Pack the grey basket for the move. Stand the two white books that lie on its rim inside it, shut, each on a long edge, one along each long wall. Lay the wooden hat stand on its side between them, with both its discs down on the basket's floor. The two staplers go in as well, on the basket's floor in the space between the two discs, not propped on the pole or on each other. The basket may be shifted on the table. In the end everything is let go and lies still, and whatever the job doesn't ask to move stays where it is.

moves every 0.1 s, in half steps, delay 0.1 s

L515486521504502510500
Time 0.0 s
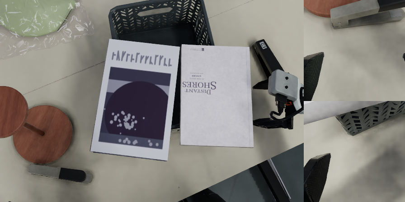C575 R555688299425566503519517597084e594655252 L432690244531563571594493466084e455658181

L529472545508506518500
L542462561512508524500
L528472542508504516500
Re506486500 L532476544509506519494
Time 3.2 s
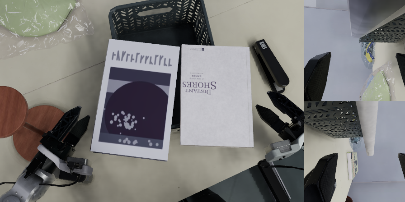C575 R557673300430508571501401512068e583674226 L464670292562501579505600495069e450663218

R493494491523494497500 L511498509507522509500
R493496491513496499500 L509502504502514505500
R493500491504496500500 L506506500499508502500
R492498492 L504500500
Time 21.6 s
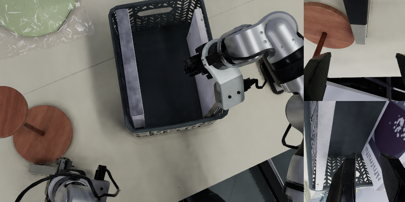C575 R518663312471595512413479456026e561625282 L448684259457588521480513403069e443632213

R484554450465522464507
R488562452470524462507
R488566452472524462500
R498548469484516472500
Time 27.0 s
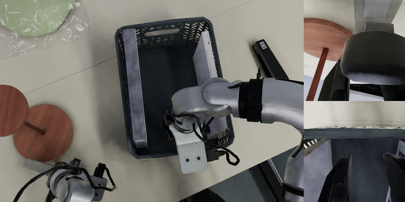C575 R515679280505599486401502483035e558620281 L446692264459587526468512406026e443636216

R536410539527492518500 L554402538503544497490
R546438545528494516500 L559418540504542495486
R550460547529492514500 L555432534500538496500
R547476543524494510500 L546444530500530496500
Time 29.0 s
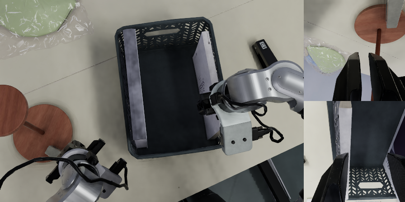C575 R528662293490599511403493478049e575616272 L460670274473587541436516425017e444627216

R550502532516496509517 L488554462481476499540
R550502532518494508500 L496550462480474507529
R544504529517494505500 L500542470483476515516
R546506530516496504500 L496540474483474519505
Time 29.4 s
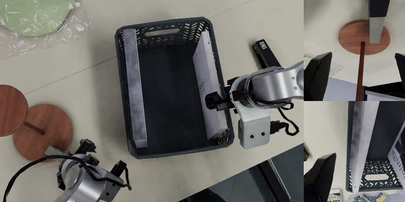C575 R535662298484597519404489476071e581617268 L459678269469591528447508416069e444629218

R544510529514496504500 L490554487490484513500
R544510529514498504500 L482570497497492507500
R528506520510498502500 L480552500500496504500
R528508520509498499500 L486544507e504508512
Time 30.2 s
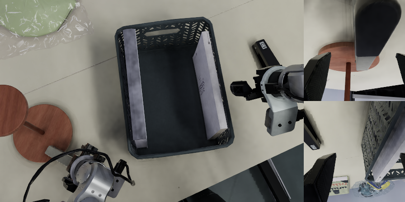C575 R548666307480593531404488473071e587620263 L456696268461590519455499411067e445637227

R539516527510500498500 L493528501502500501492
R537516526508500497500 L495522502499502502488
R535518525508500497500 L496518500499502502492
R532518526508498497500 L498512499499502502460
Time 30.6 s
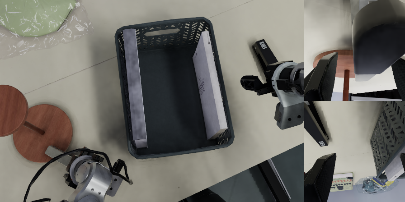C575 R554668311480591535404490473071e588621262 L454700268460590519455499410052e445639227

R533518525506498496500 L501508498500502500460
R535518525506500496500 L501504498500502500474
R534518523506500496500 L501502498502502501486
R530520521504500495500 L501502498502502501486
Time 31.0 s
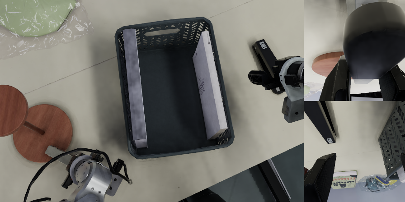C575 R559671315480590538405491471071e588621262 L454701268460590519455499410025e445639227

R530520521505500493500 L501502498502502501486
R528520520505500493500 L504474502500512500490
R526518520504498495500 L505444504498520499490
R518512514 L506446502498518499490
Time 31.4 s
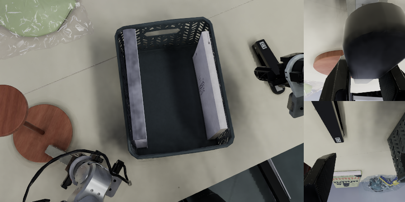C575 R563674319482590541405494471071e588622263 L454699268460589521452499412025e445638226

R517510511 L518444510499520497490
R518512510502500496500 L522436514500524496490
R520514510 L520422519502526496490
R520514510502498494500 L528426522502530494490
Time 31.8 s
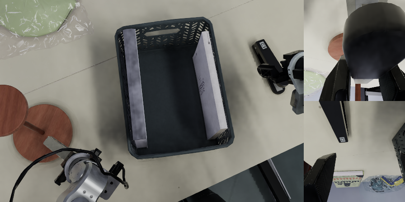C575 R566676321482589541405495470071e587622264 L455688270464590526442500419025e444631223

R517512511 L535428525501532492490
R518512510 L534430527503528493490
R516512509502500496500 L537432531503526493490
R516514509 L542434535503528493490
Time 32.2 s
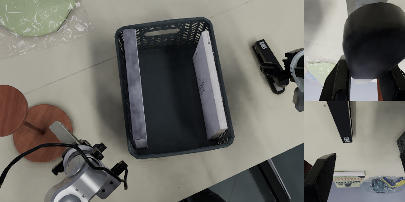C575 R568678322483589542405496469071e587623265 L461676274472590533428503431025e445625221

R514514508502498496500 L541434537502528494490
R514512508 L545436538502528494490
R515512506502498496500 L550440541502526494490
R515512506 L553440544502526494490
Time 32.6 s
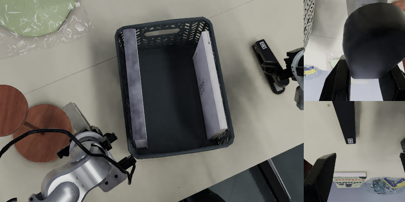C575 R569679324483589542405497468071e586623265 L468666280481591537417506445025e447622225

R515512506502498496500 L555444545502524496490
R514512508 L557446545502524496490
R515512506 L559450546502524496490
R515512506502498496500 L561456547501522498490
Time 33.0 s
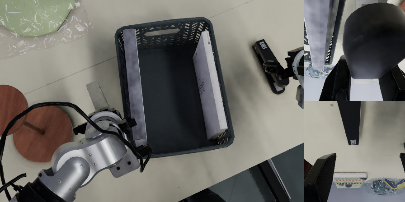C575 R571681325483589543406498467071e586624266 L478659288489591539409506459025e452619233

R513510505 L565464547499520502490
R513510505 L567468547499520502490
R514508504 L565482547498518506490
R514510504 L563494546499518508490
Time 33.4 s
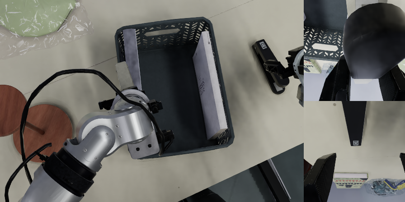C575 R572683326483589543406499466071e585625267 L492655296492592538403502475025e463617244

R512510503502500496500 L558502542498516510490
R510508502 L533496531501508507490
R510506502 L519504523501504507490
R511506500 L510510517503502508490
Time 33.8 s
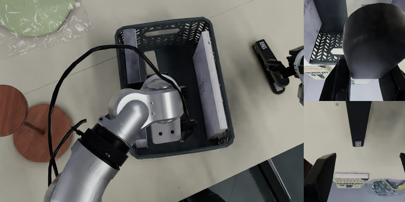C575 R573683327483588544406499466071e585625267 L500658301492593537401498483025e472618250

R511506500 L517518516501504507490
R511504500 L509516515501502507490
R509504499 L507510514
R509504499 L504506510500500504490
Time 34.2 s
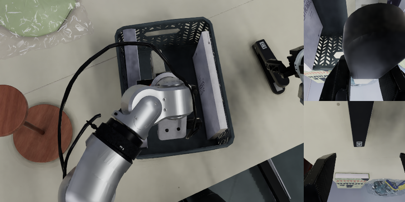C575 R573684327483588544406499466071e585625268 L503662303489592537401494487025e476620252

R507506499 L504504510
R509506499 L505504509500500504490
R507504499 L502504510502500505490
R504502500 L503504508
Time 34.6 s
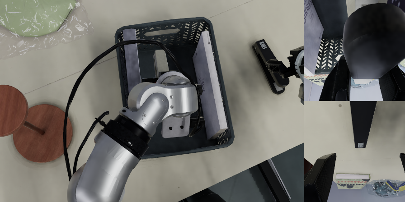C575 R574684327484588544406500466071e585625268 L505664304488592536401491488025e479621254

L499500508
L498494506
L496492505
L496492505
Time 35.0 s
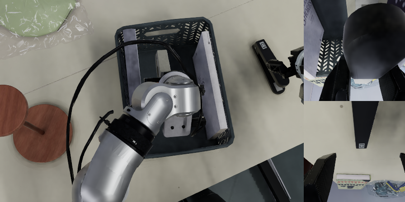C575 R574685327484588544406500466071e585626268 L505665305487592536401490489025e480622254

L497492503
L496492505
L497492503
L498492504
L499494502
hold
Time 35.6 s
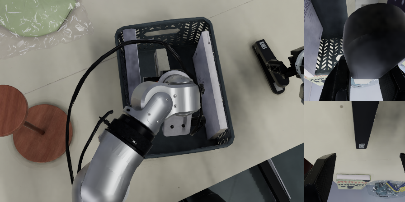C575 R574685327484588544406500466071e585626268 L505665305486592537401490488025e481622254

hold
hold
L514520508503504503490
L528540516505508504490
L530558517502508510490
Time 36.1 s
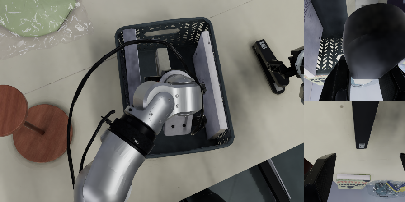C575 R574685327484588544406500466071e585626268 L507666306486591538401489489025e482622254

L517564516497506512490
L499568513495504513490
L483572510494504510490
L471574507496502509490
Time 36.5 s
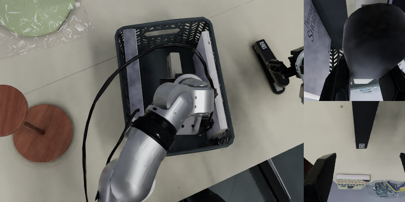C575 R574685327484588544406500466071e585626268 L511677308483591537401484495025e489628256

L472574504497502507490
L477572503499502508490
L479566504500502506490
L481556503
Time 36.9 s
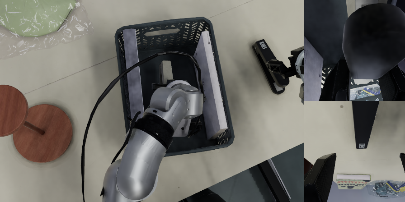C575 R574685327484588544406500466071e585626268 L507690308481592535402481496025e490635257

L481548503
L488540502
L491534501
L490528502
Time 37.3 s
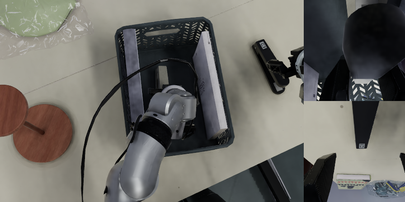C575 R574685327484588544406500466071e585626268 L505698308480592534402480497025e491639257

L491526501
L494518500
L496510500
L497506501501500503514
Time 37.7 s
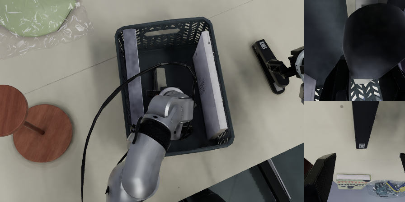C575 R574685327484588544406500466071e585626268 L504701308480592535402480496025e491641256

L498506499499500502513
L496506498499502502509
L500506496
L500506496
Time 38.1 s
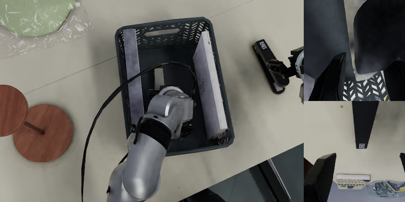C575 R574685327484588544406500466071e585626268 L504701309480591536402480496036e491642256

L499504497
hold
hold
L506472500
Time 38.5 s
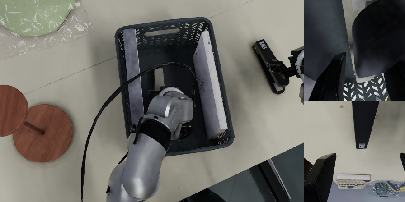C575 R574685327484588544406500466071e585626268 L504701308479591535402479497036e491641256

L513442501
L515444500
L521442496498490488500
L519434495500480480500
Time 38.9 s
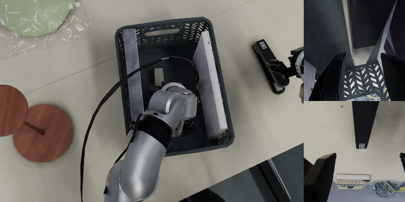C575 R574685327484588544406500466071e585626268 L504694309478591536403478496036e490637257

L520438498500480478500
L520438493501478472500
L520432489502474468500
R500530506 L514422488505468463500
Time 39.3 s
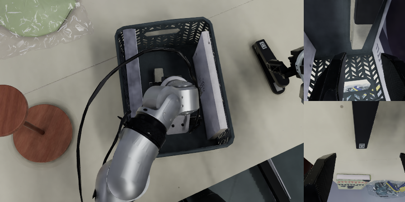C575 R574685327484588544406500466071e585626268 L505683309483592534402488483036e486633256

R499558513501500498500 L520428482503470462500e447488491
R497548512 L519452486501480472500e466498492
R494536515 L514454486503480471500
R496540514 L505450483504476469500
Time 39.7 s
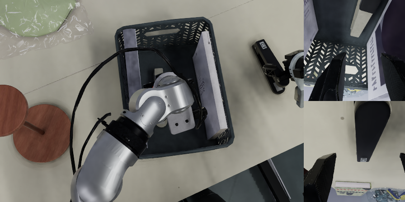C575 R574693328486589543407502465071e583629271 L505674307492594534406505466036e477630255

R495546511502502501494 L497446477505470463500
R496536514504502502494 L500448474504470460500
R499524513504502502489 L496452472505470461500
R501522509502502501493 L492454473505470461500
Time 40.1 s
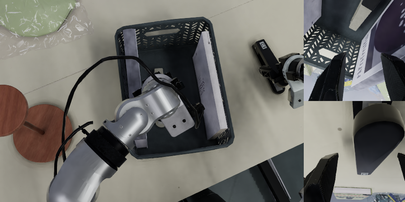C575 R574701330486589544407503465063e581634273 L501666303504593536418524447036e467629251

R500516506501502503489 L488460471505470461500
R498514504499502502493 L486462472505470461500e453492463
R500506504499502502460 L482464471505470461500e454494459
R501502503500502500460 L479470472505470463500
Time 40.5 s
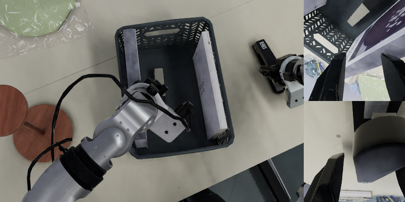C575 R574703331486589544407503465046e580636274 L497662299513591540434538435036e459629245

R502500501500502500474 L477476471505470463500
R501500498500502500486 L473474471509470463500
R501502498499502502485 L468476472509470463505
R501502498499502502485 L467478471509470463505
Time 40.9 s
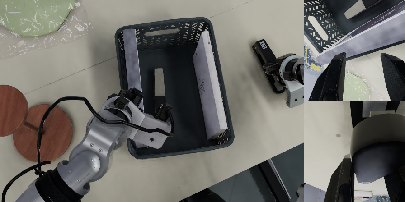C575 R574703331486589544406503465029e580636274 L490660294522587545458550424037e451631237

R496472498 L466480473508470464506
R490442498 L463482474508470466500
R490444498 L480482485508482475500
R481444499501500498490 L481484488508486480500
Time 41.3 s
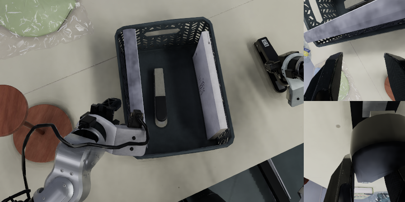C575 R573698331485589544406501466029e581633273 L481659289527581551484557419044e445633226

R472442495502502496490 L479486487508486480500
R464424498 L469490485507480477500
R455428494503502499490 L471490486508482475506
R447430493500502500490 L471490486508482475506
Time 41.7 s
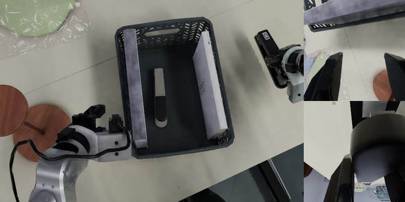C575 R570687330489589545405505468029e582627271 L475660287530577556501559419045e443634219

R442428493501502498490 L469490485507482477500
R458450496 L485486494509490484500
R455454494502502501490 L483488493509490484500
R446448495503502499490 L475492492508486482500
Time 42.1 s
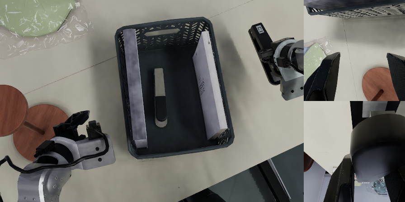C575 R563678329494589545405508471029e581622271 L469661284532572561517559421049e442633210

R428430496504502502490 L462496486507480479500
R445450497 L480488496507488483500
R447456493502502501490 L480490496507488483506e503500477
R442452493503506497490 L472494495508486482506
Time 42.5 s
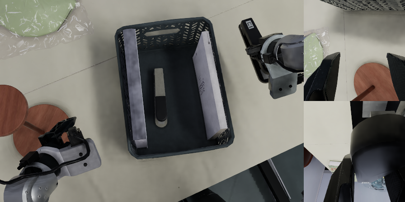C575 R555670328496589545404509472029e578620272 L464663282532569564530557423051e443632205

R421438491504504500490e469490517 L460496492508482480500
R441454491e479496513 L474482500510488487500
R441458491504504502490 L477488499509488484500
R436456488505506498490 L469494496508484482500
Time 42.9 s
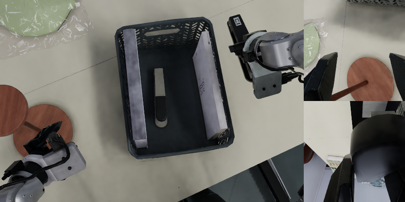C575 R547663326502589546404514477029e573619275 L457665280533565568544554428055e444631201

R414452483505506498490 L456500492507480479500
R441466486 L475494498507488483500
R442482484503508499490 L472498499507486483506
R436488482504510495490 L467502497506484481506
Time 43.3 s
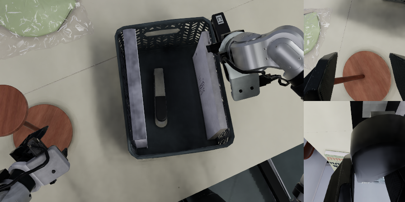C575 R536658324506588548404517480029e568617277 L451667278532562572555550433056e444630199

R417490476504508495490 L457506495504480480500
R440488482503506497490 L468498498504486484500
R460500488503506499490 L474498500505488487500
R468508489504504500490 L478498500505490489500
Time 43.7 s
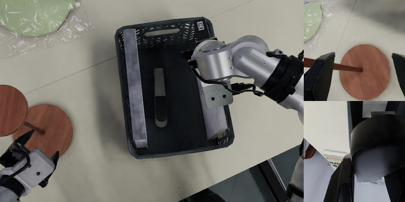C575 R526659321512587548404522484029e560616279 L445669277530558575566545439061e444630199

R464514487504502500490 L478500500505490489500
R472512490 L482496501505492489500
R475508492504502500490 L486496503504492491500
R480502496e482486497 L488496502503494493500
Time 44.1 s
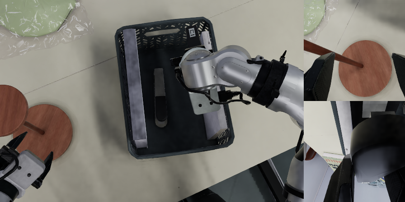C575 R522663319514587548404523486029e557617280 L441671277529556578571541443061e444631199

R480502496e483482495 L491496501503494493500
R483502495502502501490 L491494501503496493500
R482506492 L492494503505496493500
R481500494 L492494503504496495500
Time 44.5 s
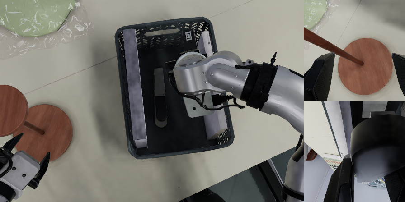C575 R520665318516586548404525488029e555616280 L439672276528555579574539446061e444632199

R486496498 L497492503
R489494500 L498490504
R489492500 L499490502
R491490501 L499490502
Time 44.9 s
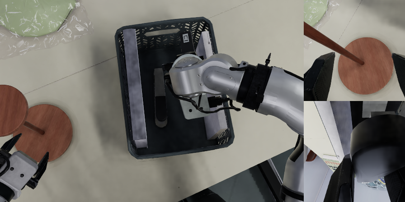C575 R519666317516586548404525488029e554616280 L439672276528554579575538447061e444632199

R491490501 L499490502
R493490501 L500488504
R493490501 L500490504
R494490500 L499494502
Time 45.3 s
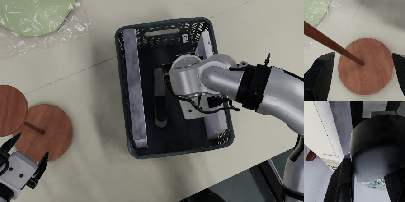C575 R519666317516586548404525488029e554616280 L438671277528554580576538447061e444632199

R494492500
R496496498
hold
hold
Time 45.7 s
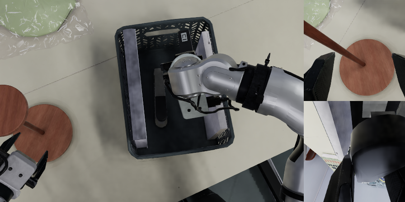C575 R518665318515586549404524488029e554616280 L438671277528553580576539448061e444632199

hold
hold
R487516495502500501490 L495512507499490487500
R475530492504502502490 L488526512499482476500
R486552488502504496490 L479536519497474466500
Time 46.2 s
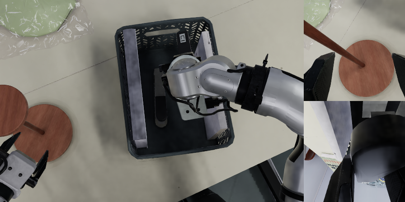C575 R517666316515586549404523488029e553617280 L438672277529552581579535449061e444633199

R503562488499508493490 L476536522497472466500
R512570492501508492490 L476536527494470467500
R507574494502504494490 L477538529494472467500
R503576499 L480532533493476471491
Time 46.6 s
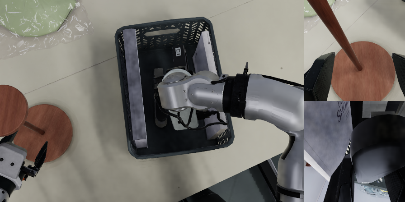C575 R516677313519586547404526491029e550621282 L435677282525547585591518463061e443640203

R502576501503500497490 L482526532493480475491
R507574505 L488520528492486482486
R508570506 L495518522493490486491
R513558510 L499514517495492491487
